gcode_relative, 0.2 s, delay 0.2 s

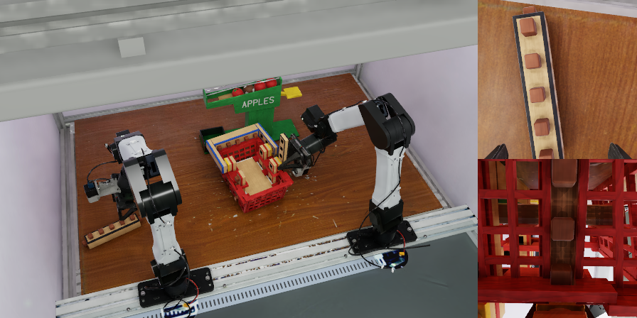R 270 -70 114, -18 95 -26, -98 -19 0, 31. L 247 420 85, -8 40 -91, 99 15 -2, 71. Camera -598 311 1164, 65 -19 -74, -27 -96 1

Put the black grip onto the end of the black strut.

T1 G91 G1 X0.0 Y0.0 Z0.0 A0.0 B0.0 C0.0 S20.3
T2 G91 G1 X-2.2 Y1.5 Z-3.7 A0.5 B0.1 C0.8 S71.5
